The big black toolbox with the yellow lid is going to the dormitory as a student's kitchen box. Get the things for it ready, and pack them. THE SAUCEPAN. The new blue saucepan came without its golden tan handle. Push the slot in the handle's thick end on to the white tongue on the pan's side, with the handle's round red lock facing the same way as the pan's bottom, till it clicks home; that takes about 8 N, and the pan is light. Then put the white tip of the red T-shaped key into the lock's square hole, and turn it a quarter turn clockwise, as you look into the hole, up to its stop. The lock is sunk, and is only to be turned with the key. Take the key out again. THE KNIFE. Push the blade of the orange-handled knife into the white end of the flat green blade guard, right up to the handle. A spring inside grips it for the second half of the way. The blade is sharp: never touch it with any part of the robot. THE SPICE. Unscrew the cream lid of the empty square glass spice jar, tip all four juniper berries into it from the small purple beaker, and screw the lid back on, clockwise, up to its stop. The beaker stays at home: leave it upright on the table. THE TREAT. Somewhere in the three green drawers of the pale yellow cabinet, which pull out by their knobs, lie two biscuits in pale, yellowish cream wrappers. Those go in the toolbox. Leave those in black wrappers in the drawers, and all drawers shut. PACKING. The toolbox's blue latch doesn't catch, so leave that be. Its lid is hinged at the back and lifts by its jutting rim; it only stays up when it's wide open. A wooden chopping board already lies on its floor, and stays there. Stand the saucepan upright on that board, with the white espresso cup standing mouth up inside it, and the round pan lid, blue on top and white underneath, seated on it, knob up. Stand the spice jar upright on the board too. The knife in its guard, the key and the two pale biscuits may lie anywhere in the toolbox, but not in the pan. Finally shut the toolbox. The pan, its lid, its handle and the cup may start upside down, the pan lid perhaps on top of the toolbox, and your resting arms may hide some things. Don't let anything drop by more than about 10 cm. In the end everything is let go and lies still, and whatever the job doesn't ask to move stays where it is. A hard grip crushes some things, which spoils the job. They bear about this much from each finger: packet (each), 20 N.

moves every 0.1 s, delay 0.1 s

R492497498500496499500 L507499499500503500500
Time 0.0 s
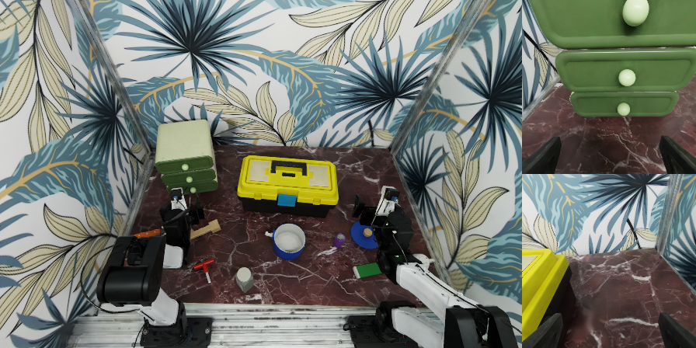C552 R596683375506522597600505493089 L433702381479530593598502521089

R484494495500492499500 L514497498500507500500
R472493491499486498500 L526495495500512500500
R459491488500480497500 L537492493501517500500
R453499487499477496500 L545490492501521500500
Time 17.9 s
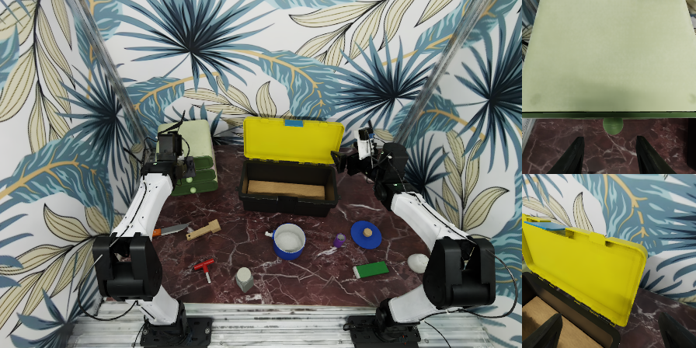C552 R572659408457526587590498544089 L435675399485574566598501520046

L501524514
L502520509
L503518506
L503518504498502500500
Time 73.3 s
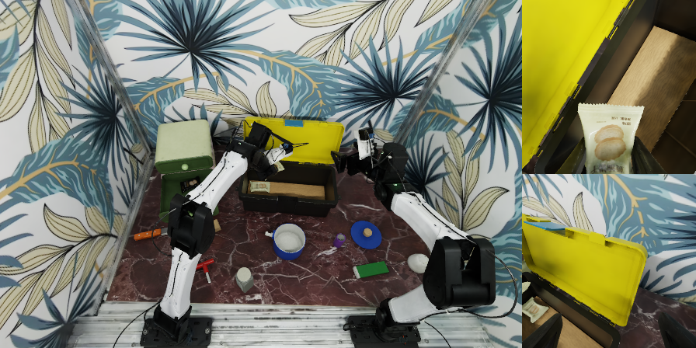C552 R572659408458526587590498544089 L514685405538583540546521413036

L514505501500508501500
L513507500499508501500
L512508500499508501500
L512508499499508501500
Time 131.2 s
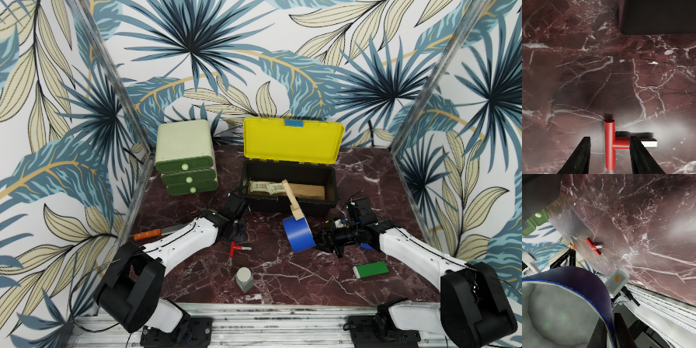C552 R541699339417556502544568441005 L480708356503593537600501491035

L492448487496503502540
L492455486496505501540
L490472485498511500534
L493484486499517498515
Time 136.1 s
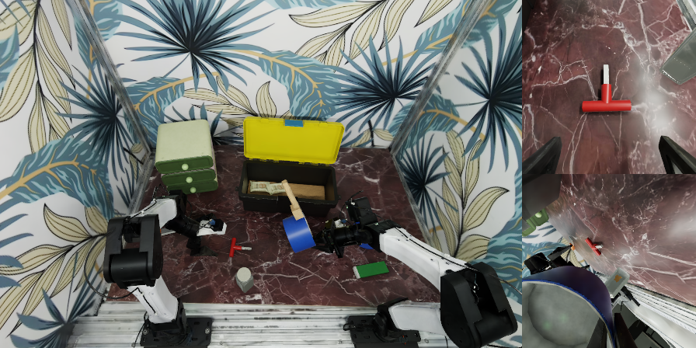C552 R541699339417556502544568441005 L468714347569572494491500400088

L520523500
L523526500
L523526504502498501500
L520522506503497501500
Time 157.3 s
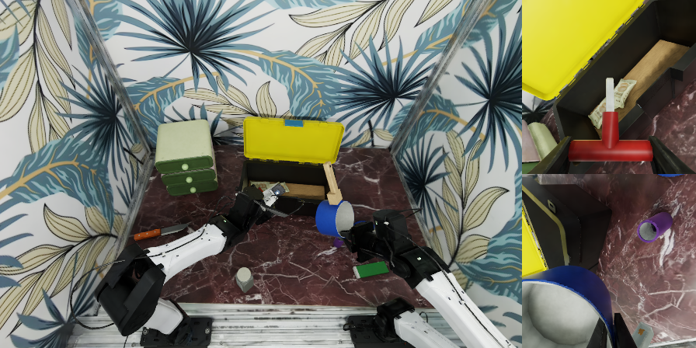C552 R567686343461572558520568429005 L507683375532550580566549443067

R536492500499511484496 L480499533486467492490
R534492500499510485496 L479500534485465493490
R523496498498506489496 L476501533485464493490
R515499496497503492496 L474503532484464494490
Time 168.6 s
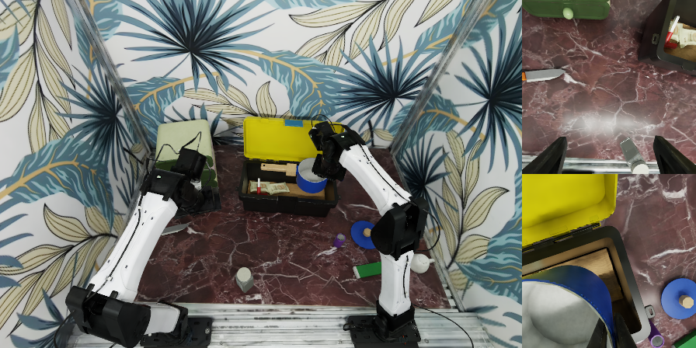C552 R562683395518593531592495462005 L461669354507594532598487517078

R498529503502503502496
R497526506504503503496
R497526507505503503496
R497527508505503503496
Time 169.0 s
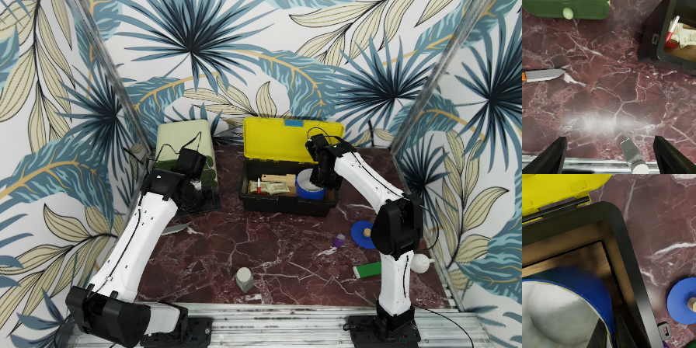C552 R563696393520594526592491462005 L461669354507594532598487517078

R496526508505502503496
R496525508505502503496
R496522508504502503496
R497519507503502502496
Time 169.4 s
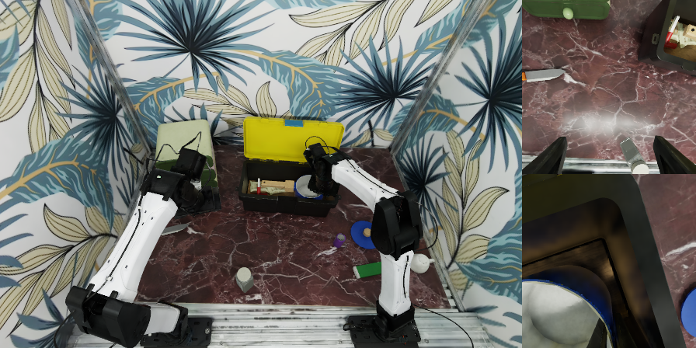C552 R563705393520594527592492461005 L461669354507594532598487517078

R497514506503502502496
R498512504502502502496
R499508502502502502496
R499507501
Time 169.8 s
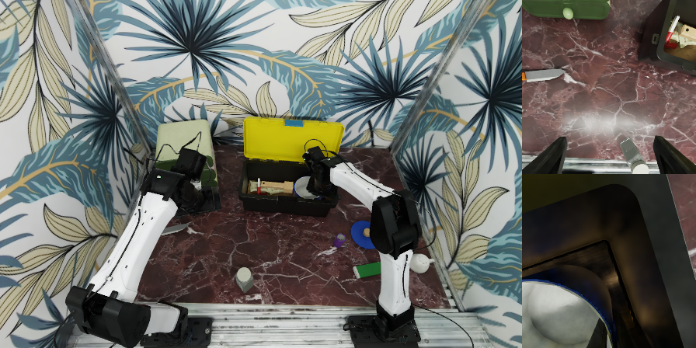C552 R562709395519594529592493461005 L461669354507594532598487517078

R500506500
R500506499
R500506499
R500506499
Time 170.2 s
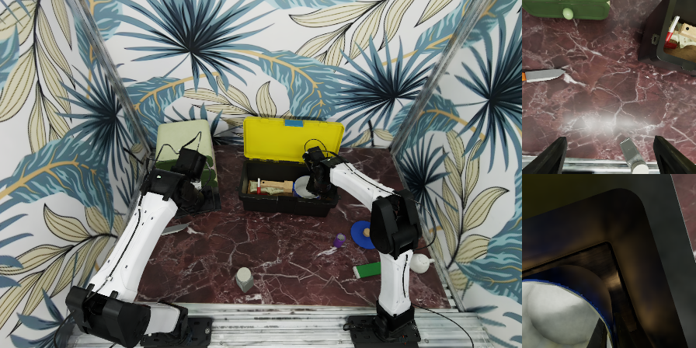C552 R562709395519594530592494461005 L461669354507594532598487517078

R500505498500502501518
R500505499499501500518
R501504499499501500513
R501502498
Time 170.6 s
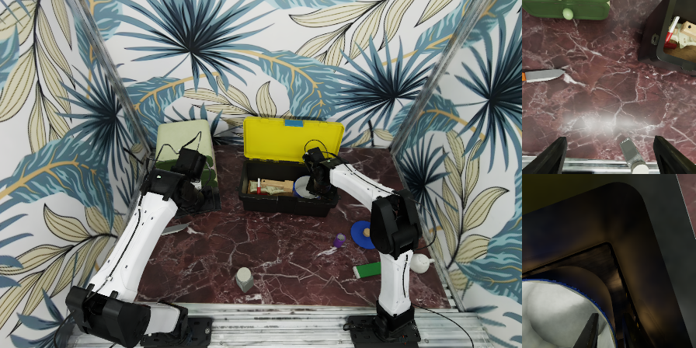C552 R562710396518594530591495459021 L461669354507594533598487517078

R501502497
R501502497
R501495497
R501489497
R501474498499499500500
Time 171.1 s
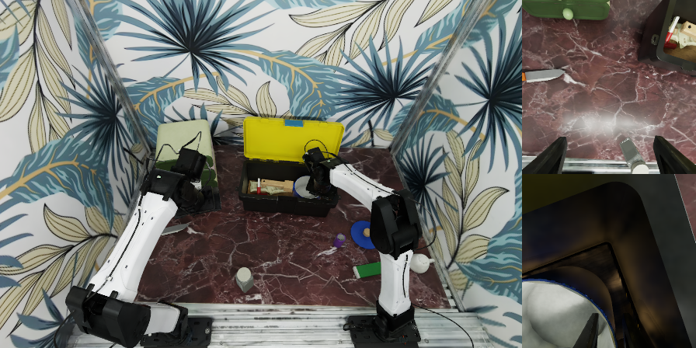C552 R562710395519594530591495459021 L461669354507594533598487517078

R500459500
R500445499502499501500
R501436497
R506437490502501500540
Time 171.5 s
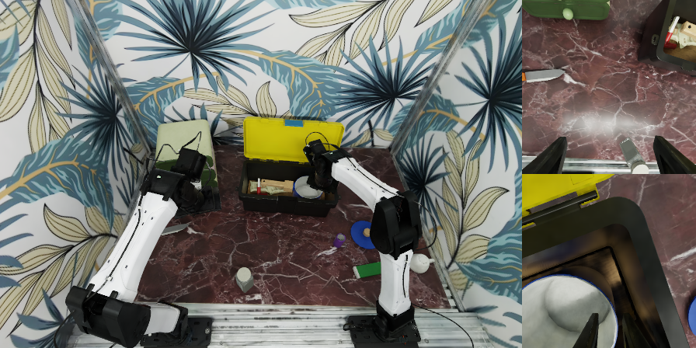C552 R561700397518593531591496459021 L461669354507594533598487517078

R511438485502503500540
R521455475502509497540
R530464469503514496524
R538476465504519494514
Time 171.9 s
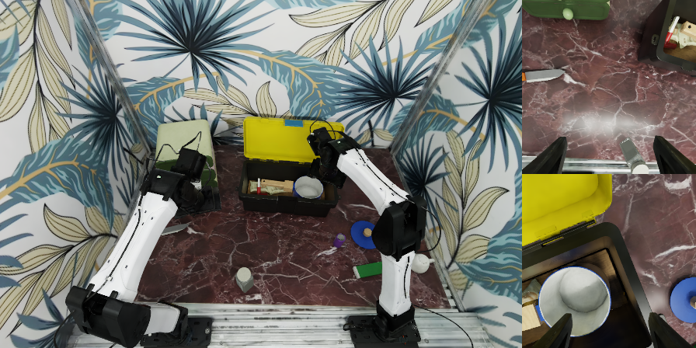C552 R563687395519593531589497455076 L461669354507594533598487517078

R542487464504522494500
R535492472504519494500
R536495475505520494500
R538495475506521494500
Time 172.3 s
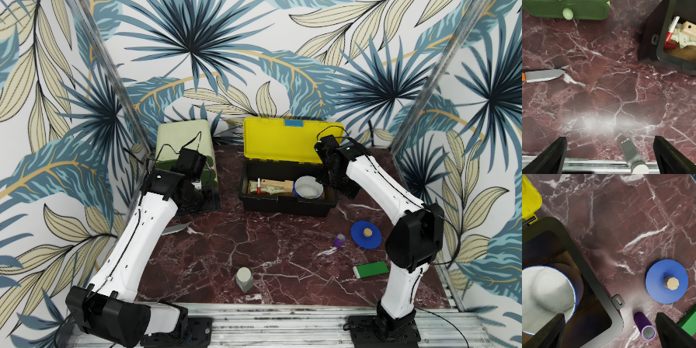C552 R572686384530592527580492440084 L461669354507594532598487517078

R534494477506519495500
R535493478508520495500
R536495477508520494500
R533496478507518494500
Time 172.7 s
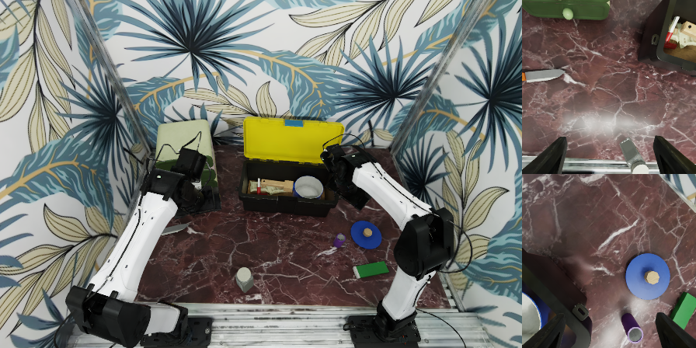C552 R582689377539589522567489427084 L461669354507594532598487517078

R534497477507519494500
R535499476508520493500
R533498478507518494500
R535499476507519493500
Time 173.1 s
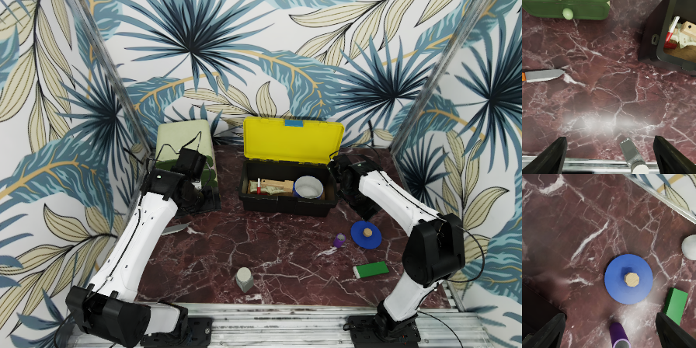C552 R591693369547587516552488415084 L461669354507594532598487517078

R535500476508520493500
R533501476507518493500
R533502476506519493500
R534503476507519493500
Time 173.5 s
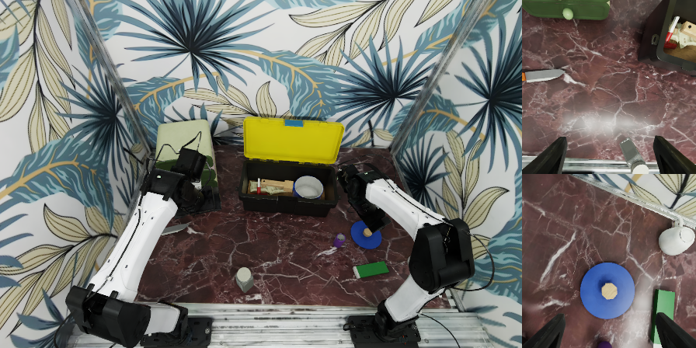C552 R600696362554584509535488407084 L461669354507594532598487517078

R532503477506518493500
R533504475506518492500
R533505476507518492500
R531505477506517492500
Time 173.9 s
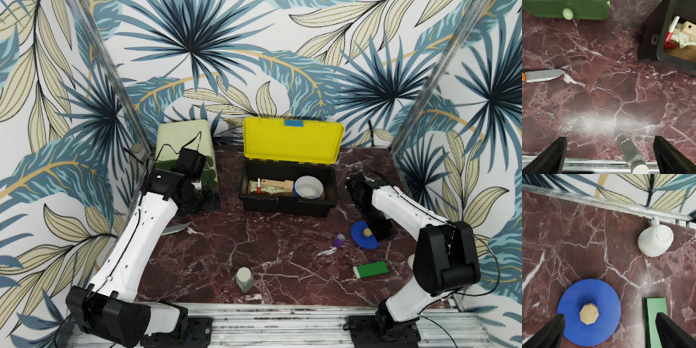C552 R609701354559581500516489402084 L461669354507594532598487517078

R532506476506518492500
R532507477506518492500
R531507477506517492500
R529507478505515492500
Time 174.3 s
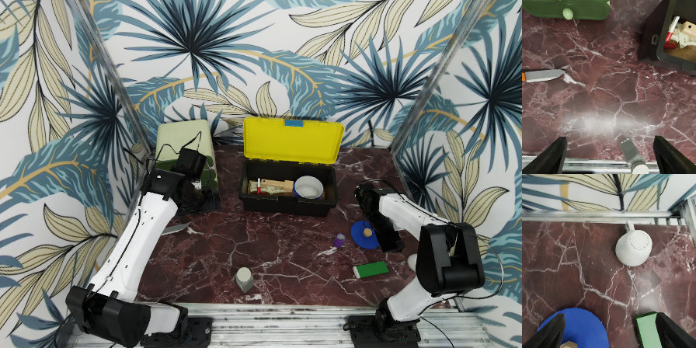C552 R619707346563577490496490401084 L461669354507594532598487517078

R526505482505513493500
R523504484505512493500
R520503487504510494500
R515500490503507494500
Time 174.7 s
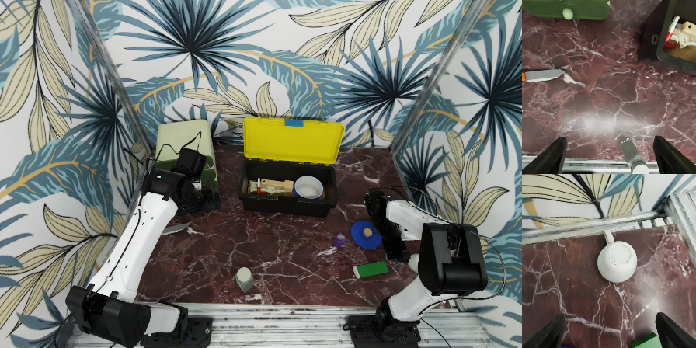C552 R626711341564575484482494402084 L461669354507594532598487517078

R513500491502505495500
R512500490500505495500
R512500490499504495500
R511500490499504496500
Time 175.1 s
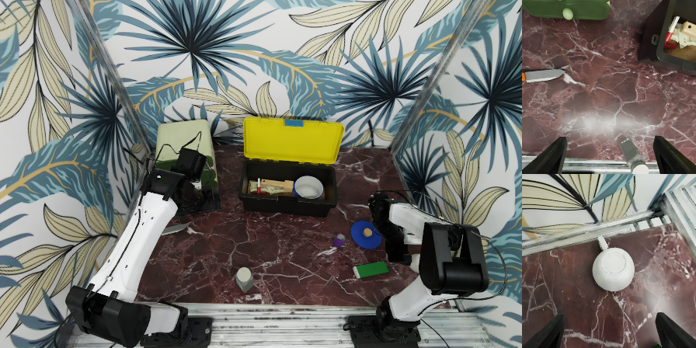C552 R629713339564575482475498403084 L461669354507594532598487517078

R511501489498504496500
R511502489498504496500
R510501490498503496500
R507499491498502496500
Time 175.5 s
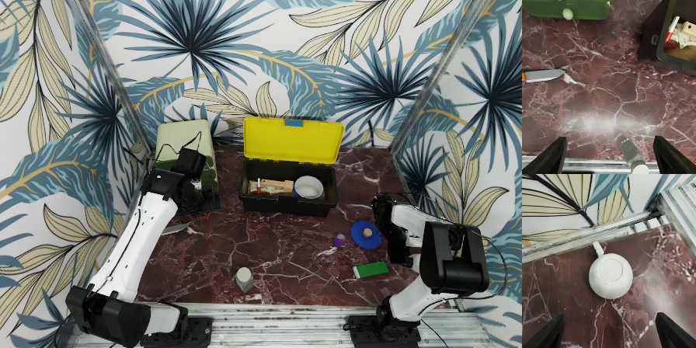C552 R631714338564574480471500404084 L461669354507594532598487517078

R506497493497501497500
R505496493497501497500
R505496493497500497500
R505496493497500497500
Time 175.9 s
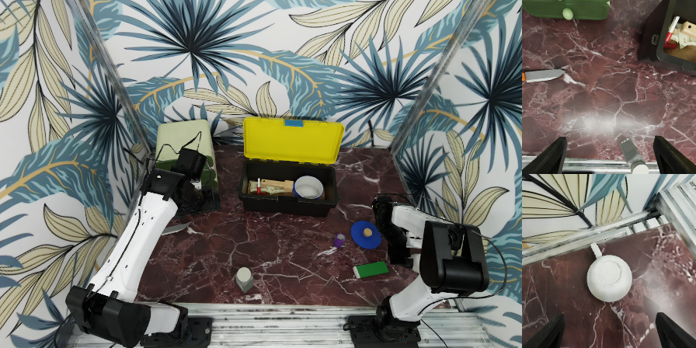C552 R631715337565574480470500405084 L461669354507594532598487517078

R504496494497500498500
R502497495
R501497496
R500498497
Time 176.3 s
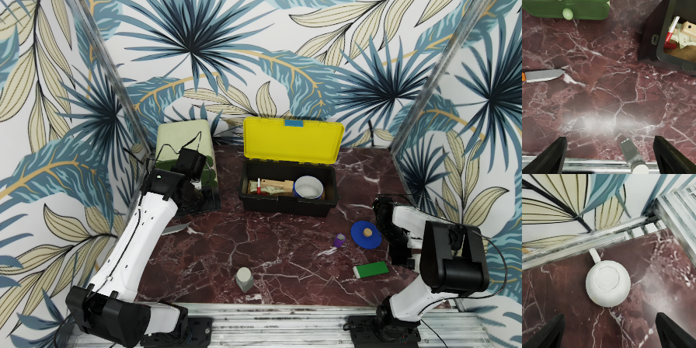C552 R633714336566572479470500405084 L461669354507594532598487517078

R500499498
hold
hold
hold
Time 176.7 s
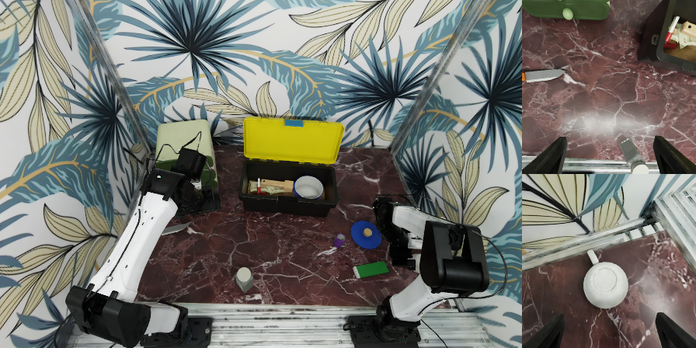C552 R633714336566572478470499405084 L461669354507594532598487517078

hold
R503504500
R507508500500499500500
R513515500501498500500
R517519503502497500500
R520522505503496500500
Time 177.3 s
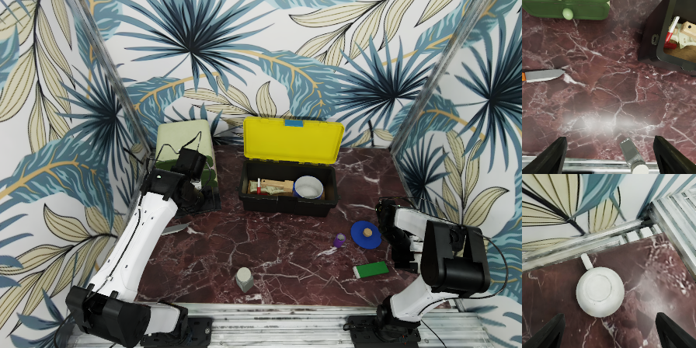C552 R635717333566571476469496405084 L461669354507594532598487517078

R521523508504496499500
R518521509504496499500
R516518510503497499500
R512513511503497499500
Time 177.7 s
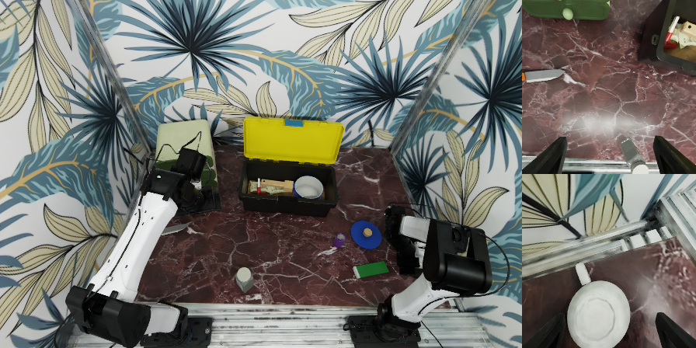C552 R641723331566572477470497405084 L461669354507594532598487517078

R509510510503497499500
R505507509503498499500
R503505507
R503504507
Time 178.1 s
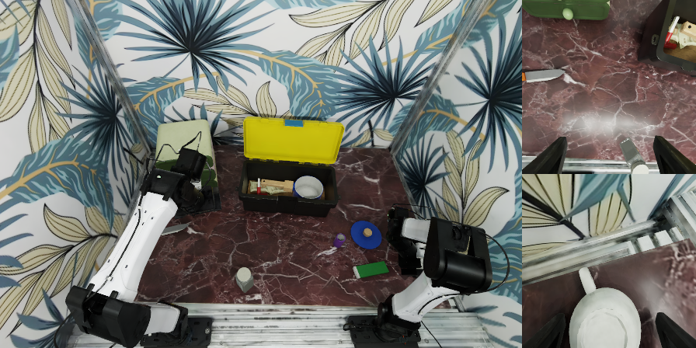C552 R643725332566572479472498404084 L461669354507594532598487517078

R502504506
R502504505
R502504505
R501503504501499499460
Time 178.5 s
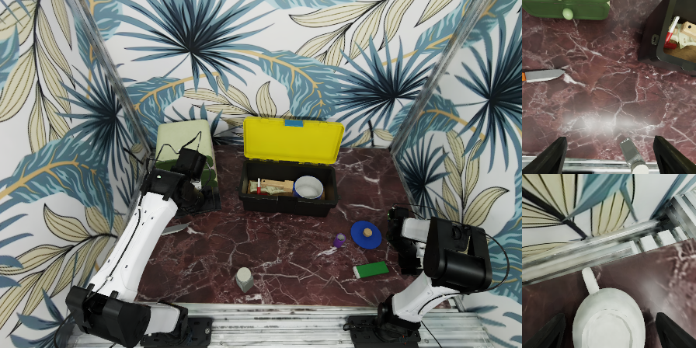C552 R643725333566572480472499404084 L461669354507594532598487517078

R501502503501499499460
R501501502500500500460
R500501501500500500460
R500500501500500500460
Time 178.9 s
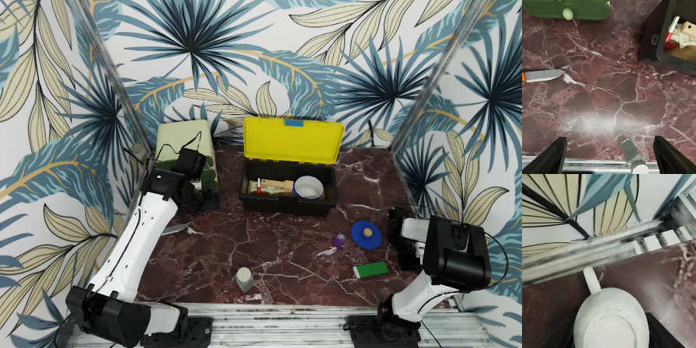C552 R644726333567571480473499404060 L461669354507594532598487517078

R499500501501500501460
R499496501
R499491501
R499483501
R499475501
R499471503
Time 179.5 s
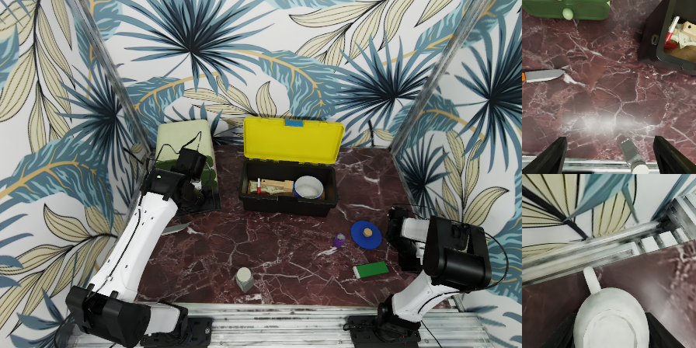C552 R643725333567571479473498404060 L461669354507594532598487517078

R499472503
R498481501
R498488499
R498491500
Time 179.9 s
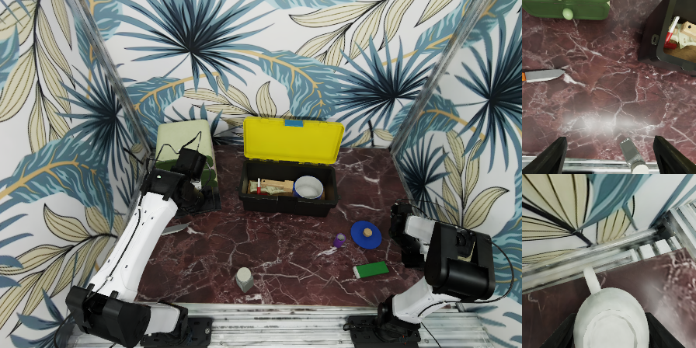C552 R644719334567571480473499404060 L461669354507594532598487517078

R499491502
R499491503
R499491504
R500493504
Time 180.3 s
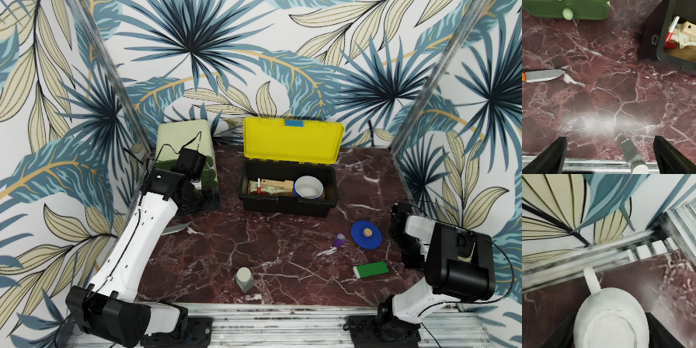C552 R643718333567571479473498404060 L461669354507594532598487517078

R499496502
R499499501
hold
hold
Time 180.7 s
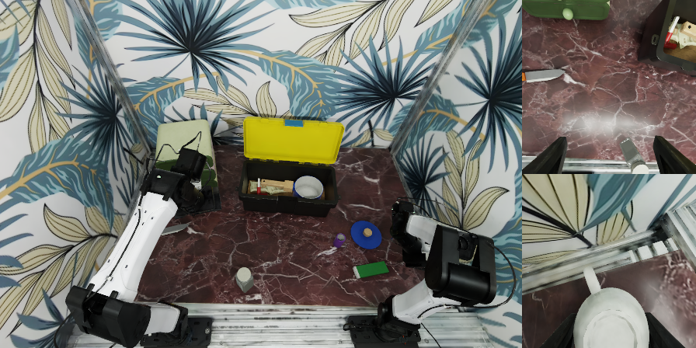C552 R643717334567572480473499404060 L461669354507594532598487517078

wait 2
R494496502501500503490 L508502500500498496500
R488493504501500506490 L516504499499497493500
R478487506502500512490 L529508498499495487500
R469485507502499517490 L540513495498494483500
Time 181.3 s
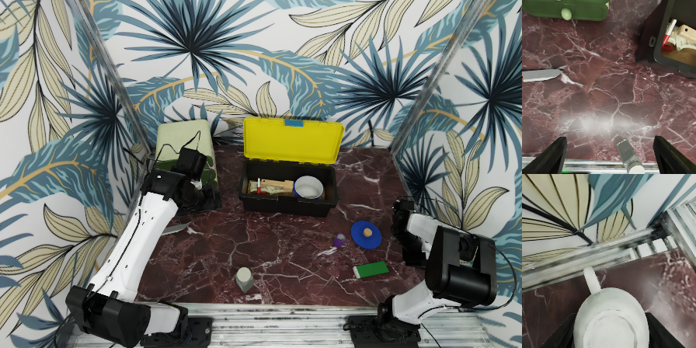C552 R642715335564574481473499404060 L463668355509594533597484519078

R473490502500500515490 L532512495497495486500
R470492499499500517490 L534509495498493484500
R466493497498500519490 L537507497499492481500
R468493499499500518490 L536509495499493483500
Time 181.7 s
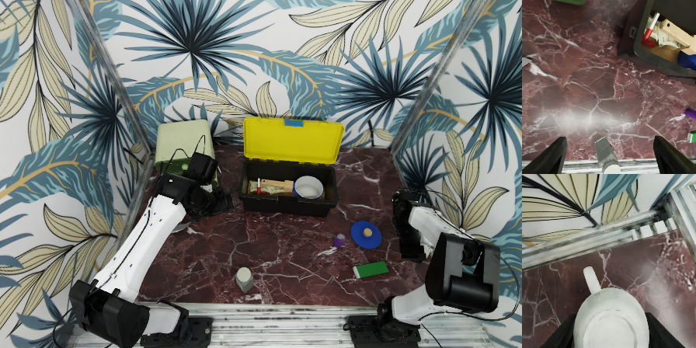C552 R634711338553583485474498403060 L473672354520593532593471524078

R466491501501500519490 L539508495499493481500
R464491501500500521490 L542506497500491480500
R467493500500499518490 L537505497500492482500
R465492502500499519490 L539505497499492480460
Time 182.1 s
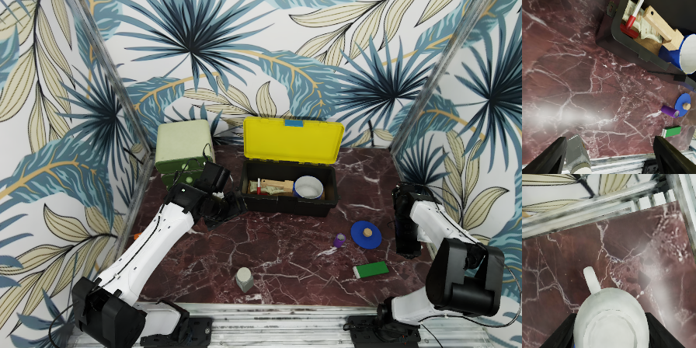C552 R626707340538592487476496403060 L485676352533589532586458530078

R462491502500499521490 L541504498499491479460
R466492502500500519490 L537503498500492481470
R464492503500500520490 L540503498500492480489
R461493502500500521490 L542502499500491478494
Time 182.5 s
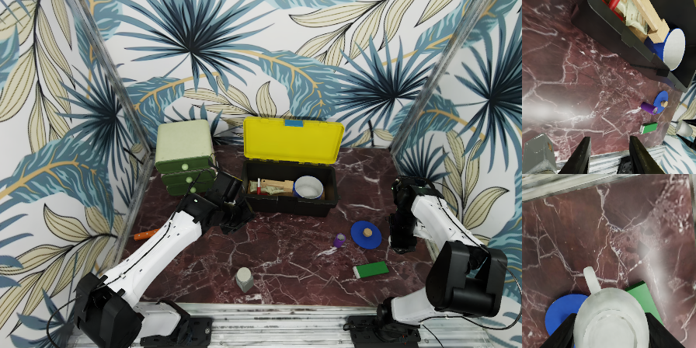C552 R617703342522597490478495403060 L496680351545583533575445536031

R465493501500500519490 L537501499500493481500
R464493503500499520490 L539500499500492479500
R461492503500499522490 L542500501501491478500
R465493504500499520490 L537502500500493481500
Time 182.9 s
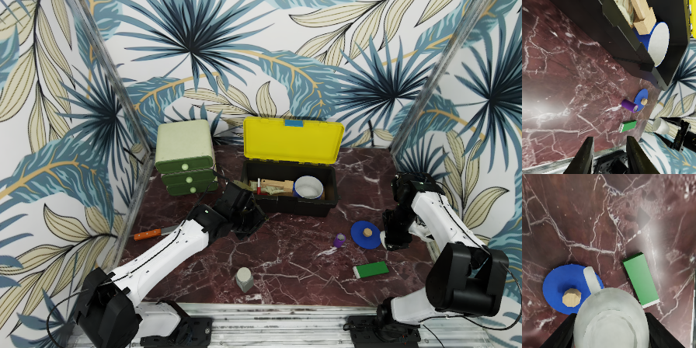C552 R608701344505600492480493402060 L507683350556575535562434542028

R462493504500499521490 L539502501500492480500
R460494504500499523490 L542502504500491478500
R464495504500499520490 L537505501500492481500
R461494506500499522490 L538505502499491481500
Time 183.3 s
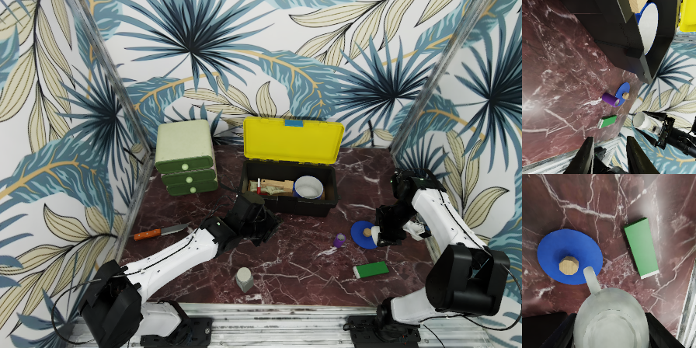C552 R599698346487599495482493402060 L520685348567565537548425546028

R457493508500498525490 L539501504500489479500
R464496506499498521490 L531499505501491483500
R461496507499498522490 L525500504501492484500
R457495507500498524490 L522497506501492485500
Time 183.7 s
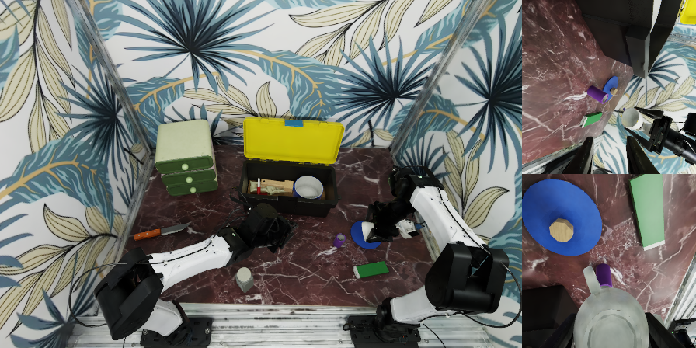C552 R589695348470595497484492402060 L531689347573555540533420550028

R451493510501498528490 L516497504502493488500
R449491513502498530490 L510498502501495492500
R448492515502499531490 L502498502501496495500
R447492515502499532490 L499498502501497497500
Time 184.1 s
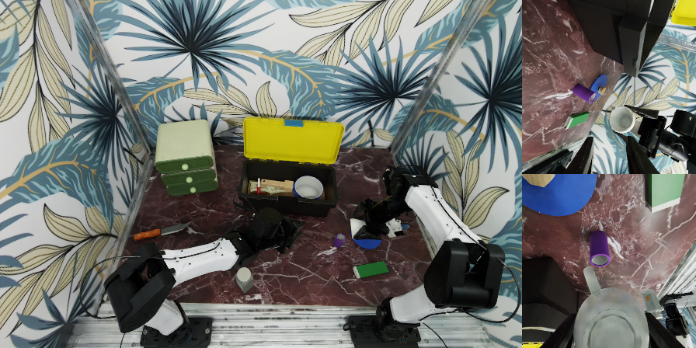C552 R578693350450586498489491401060 L536688348576548544523417551028

R447493514502499532490 L499501501
R451496512502499530490 L498503500
R461498509500500525490 L499503499
R466498509500500523490 L499502499
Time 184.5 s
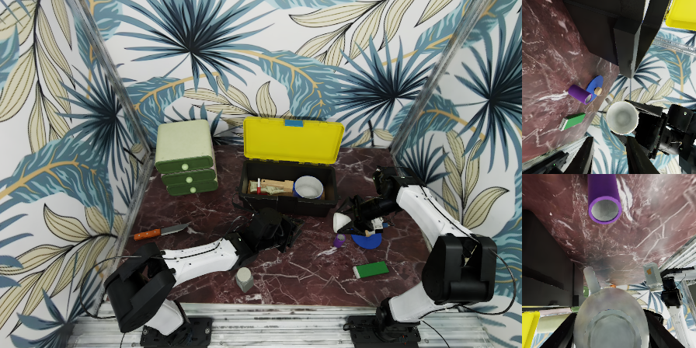C552 R564691354431572500493493400060 L536688349576546546520416551028

R470498509500500521490
R472499507499499519490
R475500505499499517490
R480500504499499515490
